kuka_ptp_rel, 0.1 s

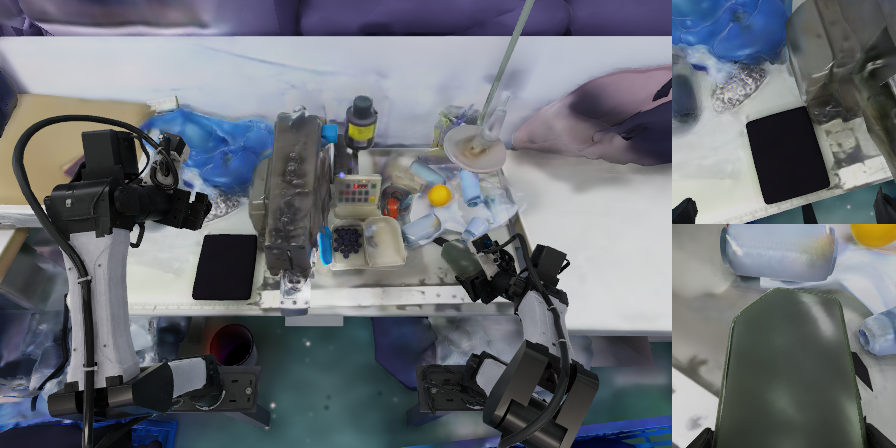R joints -30 64 28 -26 -39 -53, 256 -314 84, 64 36 -68, 54 -84 6, 72. L joints 7 74 100 -81 12 21, 280 291 342, 59 -13 -80, -28 -96 -5, 92. Camera -134 4 930, 52 1 -85, 0 -100 -1

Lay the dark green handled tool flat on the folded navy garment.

R: PTP_REL {A1 2.00, A2 -0.89, A3 2.13, A4 -2.81, A5 0.11, A6 -0.29}
R: GRIP(58.0)
L: PTP_REL {A1 -0.88, A2 -0.32, A3 0.30, A4 0.50, A5 1.06, A6 1.56}
